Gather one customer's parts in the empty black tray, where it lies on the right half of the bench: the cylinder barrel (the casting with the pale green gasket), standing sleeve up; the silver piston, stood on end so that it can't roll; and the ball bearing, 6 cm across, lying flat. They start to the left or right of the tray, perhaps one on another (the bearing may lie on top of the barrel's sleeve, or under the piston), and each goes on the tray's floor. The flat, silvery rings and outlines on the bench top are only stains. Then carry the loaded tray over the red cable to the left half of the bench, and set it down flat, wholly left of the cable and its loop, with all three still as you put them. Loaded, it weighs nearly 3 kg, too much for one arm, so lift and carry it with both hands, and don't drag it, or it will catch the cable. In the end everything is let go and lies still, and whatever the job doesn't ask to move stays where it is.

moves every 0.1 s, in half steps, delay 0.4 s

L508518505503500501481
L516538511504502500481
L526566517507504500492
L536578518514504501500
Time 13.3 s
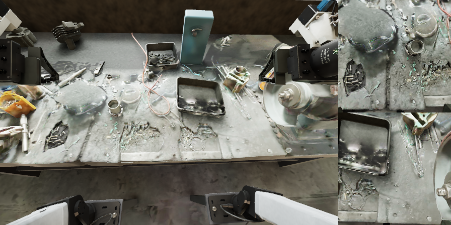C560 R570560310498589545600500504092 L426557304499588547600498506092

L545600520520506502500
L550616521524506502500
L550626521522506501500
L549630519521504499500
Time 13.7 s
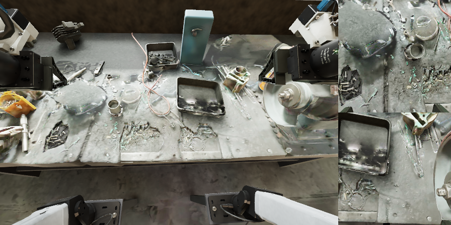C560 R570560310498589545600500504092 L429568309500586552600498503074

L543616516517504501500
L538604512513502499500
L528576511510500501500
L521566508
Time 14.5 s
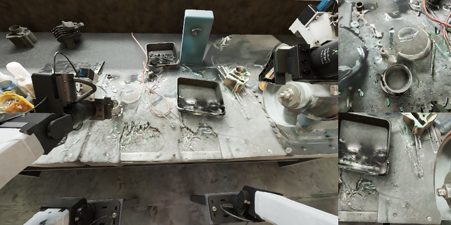C560 R570560310498589545600500504092 L444605318505571571600499495074

hold
L504520514503500501500
L504542526
L503562528
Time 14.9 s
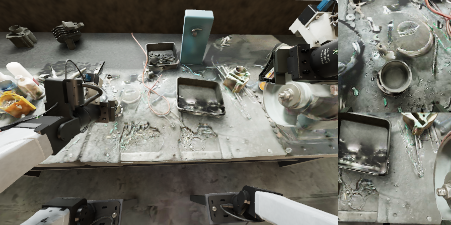C560 R570560310498589545600500504092 L444607318504572570600499496074

L503564524
L503552521
L502540515
L503532512
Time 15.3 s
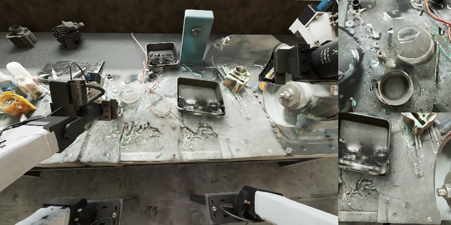C560 R570560310498589545600500504092 L444612323503570572600499496074

L502526511
L501522509
L501518509
L502516508
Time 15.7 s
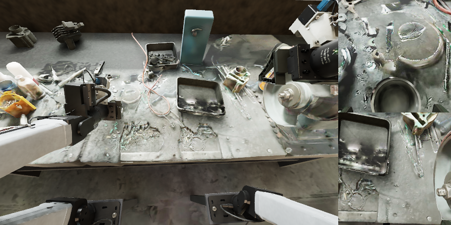C560 R570560310498589545600500504092 L444619326503570571600499496074

L501516509
L502516511
L502512508
L500506504
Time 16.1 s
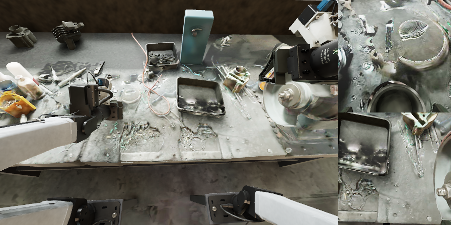C560 R570560310498589545600500504092 L444622328503571571600499496074

L500498504
L500498504
L500498504
L500498504
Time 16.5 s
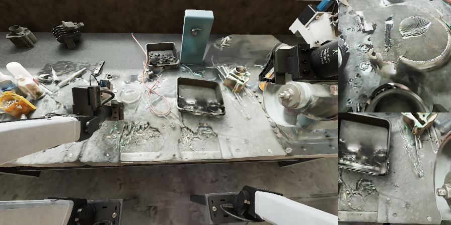C560 R570560310498589545600500504092 L444625328503571570600499496074

L502498503
L502498503
L502496503
L500496504
L500496504
L500496504
L500496504
L500496504
L500496504502500499460
L500496504503500501460
L500496504503500501460
L499496503502500499460
L501496502500500500460
L501496502502500499460
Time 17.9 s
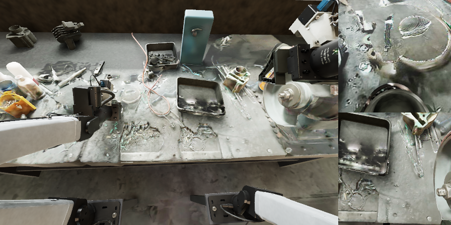C560 R570560310498589545600500504092 L445625329503571570600499496046

L501496502
hold
hold
hold
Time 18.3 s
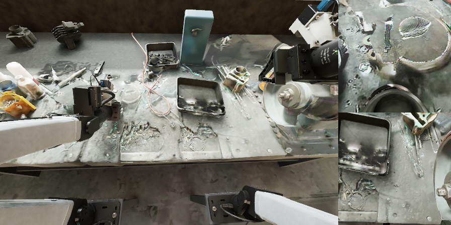C560 R570560310498589545600500504092 L445625329503571570600499496046

hold
L500472500
L497446499
L502404503503506501490
L506368513509508499490
L534368526513512499490
L562390530513516499490
L583438525506518499490
L584468519503514498490
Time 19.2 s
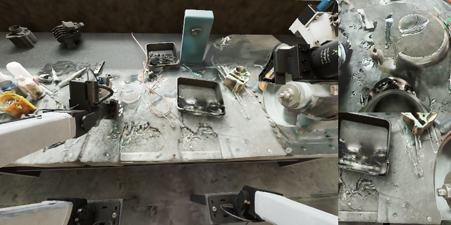C560 R570560310498589545600500504092 L445616327503575566600499496046

L578488521500510500490
L576504522497508502490
L574506523497508502490
L574502523498508501490
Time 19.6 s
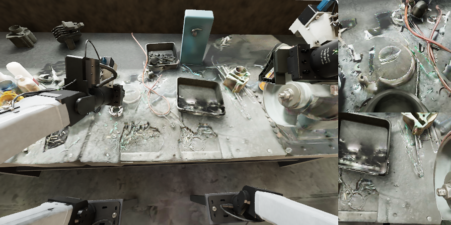C560 R570560310498589545600500504092 L457601333512570571599498485046

L574500526498508501490
L576500525498510501490
L576502525498510501490
L577502524498512501490
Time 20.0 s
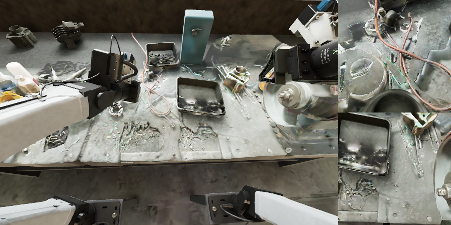C560 R570560310498589545600500504092 L472602336518570569597498477045

L577502524498512501490
L576502525498512501490
L577504524498512501490
L577504524498512501490
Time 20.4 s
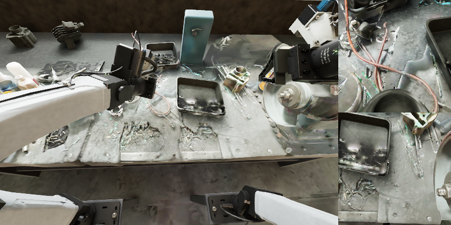C560 R570560310498589545600500504092 L486601340524570567595497469045

L579504522498514501490
L579504522498514501490
L581504521498514501490
L582506520497516502490
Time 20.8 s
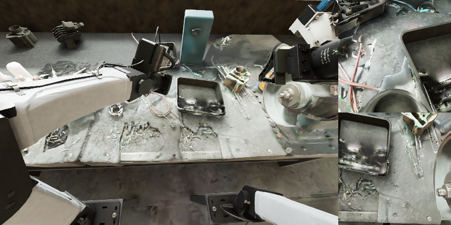C560 R570560310498589545600500504092 L500601345529570565592497461045

L584506519497516502490
L585506521498516501490
L585504521498518501490
L586506518498518501490
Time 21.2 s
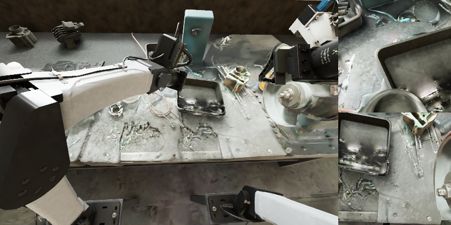C560 R570560310498589545600500504092 L514600349534570563589497455045

L586506518499518503490
L587508517499518503490
L589514519498518501490
L587518520498518501490
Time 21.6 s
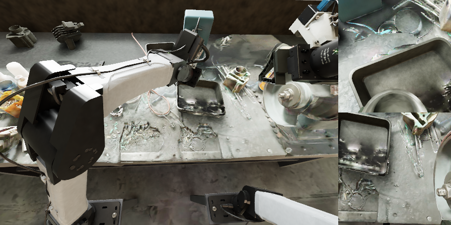C560 R570560310498589545600500504092 L528600353538570560586497449045

L579522518498516501490
L566546512499516503490
L554568507499516503490
L537572503498514504490
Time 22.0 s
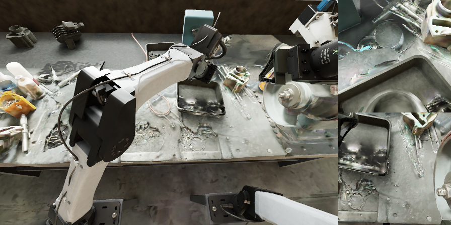C560 R570560310498589545600500504092 L542600357543570557582496443045

L520580502498512504490
L510572501498510501490
L501572497498510504490
L492584491492508507490
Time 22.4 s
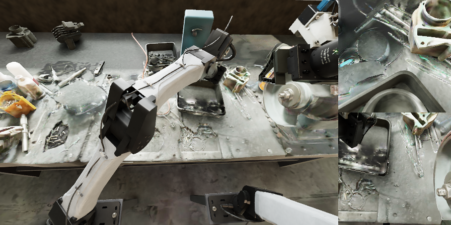C560 R570560310498589545600500504092 L551607360546571554579496439045

L489576490492508510490
L489574490492506510490
L492570491492506507490
L489572490492506507490
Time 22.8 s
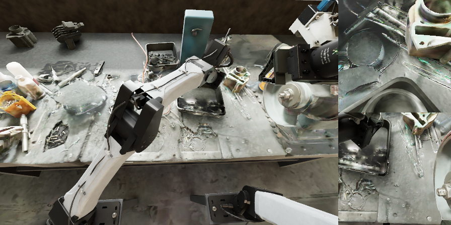C560 R570560310498589545600500504092 L554613361549567555577496436045

L488574488491504508490
L488572488492504510490
L489568490492504510490
L488568491492504510490
